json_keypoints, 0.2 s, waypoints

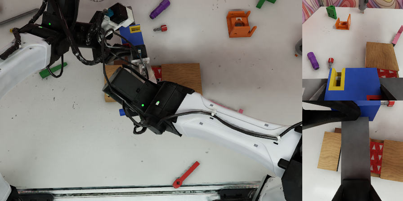R 264 -14 110, 52 9 -85, 18 -98 0, 30. L 391 15 131, 16 -87 -46, -99 -17 -2, 64. Camera 0 0 854, 31 -5 -95, -3 -100 4
{"right": {"points": [201.6, -25.4, 211.7, 259.2, 10.3, 109.5, 268.0, -38.8, 109.5]}, "left": {"points": [372.3, 120.1, 186.1, 350.1, 8.1, 130.2, 432.7, 22.2, 131.9]}}

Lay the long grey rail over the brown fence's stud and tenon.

{"right": {"points": [201.7, -25.5, 211.7, 262.0, -4.5, 109.6, 265.5, -24.2, 109.6]}, "left": {"points": [364.2, 117.2, 183.2, 360.5, 8.2, 129.0, 402.3, 14.9, 129.0]}}
